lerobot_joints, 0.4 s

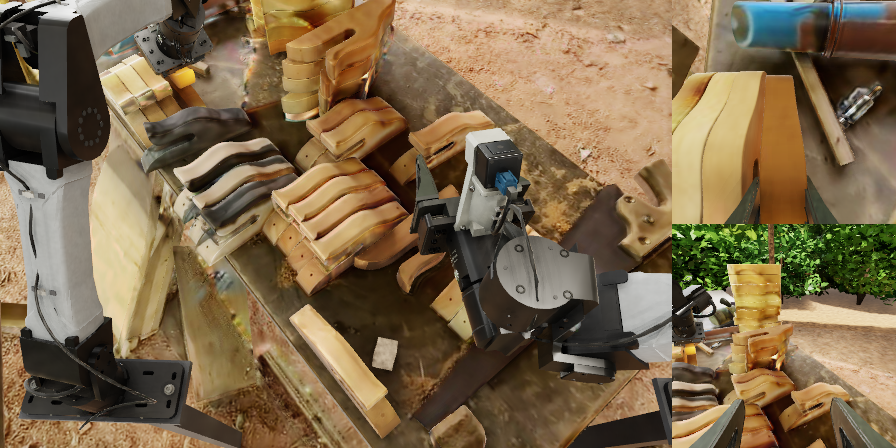R joints 84 104 60 43 73 0, 206 -8 240, 98 19 -1, 19 -98 2, 62. L joints -9 130 109 -48 -30 -45, 524 414 73, 37 44 -81, 67 -73 -9, 29. Camera -97 95 657, 47 3 -88, 4 -100 -2
{"right_j1.pos": 83.6, "right_j2.pos": 104.3, "right_j3.pos": 60.2, "right_j4.pos": 42.7, "right_j5.pos": 73.0, "right_j6.pos": 0.4, "right_grip.pos": 67, "left_j1.pos": -9.4, "left_j2.pos": 130.3, "left_j3.pos": 108.7, "left_j4.pos": -48.1, "left_j5.pos": -29.8, "left_j6.pos": -44.8, "left_grip.pos": 31}

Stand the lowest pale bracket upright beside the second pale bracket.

{"right_j1.pos": 83.6, "right_j2.pos": 104.3, "right_j3.pos": 60.2, "right_j4.pos": 42.7, "right_j5.pos": 73.0, "right_j6.pos": 0.4, "right_grip.pos": 68, "left_j1.pos": -9.3, "left_j2.pos": 130.6, "left_j3.pos": 108.6, "left_j4.pos": -48.1, "left_j5.pos": -29.3, "left_j6.pos": -44.3, "left_grip.pos": 47}
